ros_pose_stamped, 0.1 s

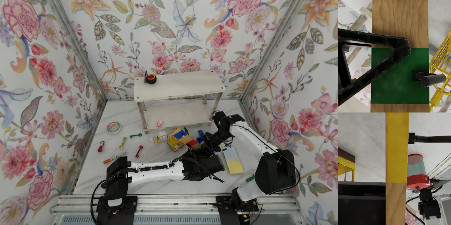R 224 -137 155, -20 61 -77, -98 -15 13, 10. L 215 -100 208, 84 -15 -53, -22 78 -58, 82. Camera -110 31 878, 64 1 -77, 0 -100 -1
right_pose: {position: {x: 0.2239, y: -0.1366, z: 0.1550}, orientation: {x: -0.701, y: 0.628, z: 0.294, w: 0.170}}
right_gripper: {position: 0.0103}
left_pose: {position: {x: 0.2147, y: -0.1004, z: 0.2077}, orientation: {x: -0.245, y: 0.839, z: -0.218, w: 0.435}}
left_gripper: {position: 0.0816}

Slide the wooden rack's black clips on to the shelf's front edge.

right_pose: {position: {x: 0.2240, y: -0.1366, z: 0.1551}, orientation: {x: -0.701, y: 0.627, z: 0.294, w: 0.171}}
right_gripper: {position: 0.0000}
left_pose: {position: {x: 0.2147, y: -0.1004, z: 0.2076}, orientation: {x: -0.245, y: 0.839, z: -0.218, w: 0.435}}
left_gripper: {position: 0.0779}
